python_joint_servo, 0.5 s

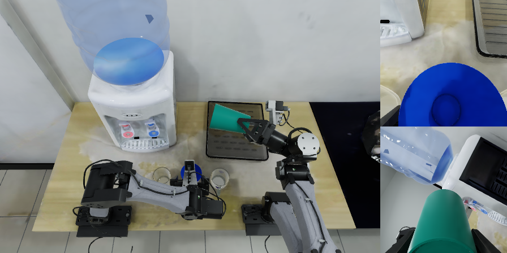R joints -2 34 26 27 -62 79, 203 -165 342, 47 87 16, 46 -9 -88, 64. L joints -93 107 67 -53 -52 -96, 121 -10 84, 80 0 -60, 1 -100 2, 91. Camera -180 2 916, 54 -2 -84, -1 -100 1
right.servo_j([-0.034, 0.588, 0.446, 0.464, -1.082, 1.372])
right.gripper.move(0.064)
left.servo_j([-1.620, 1.867, 1.169, -0.925, -0.906, -1.677])
left.gripper.move(0.091)

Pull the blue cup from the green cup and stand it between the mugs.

right.gripper.move(0.023)
left.servo_j([-1.717, 1.767, 1.108, -0.923, -0.898, -1.670])
left.gripper.move(0.092)
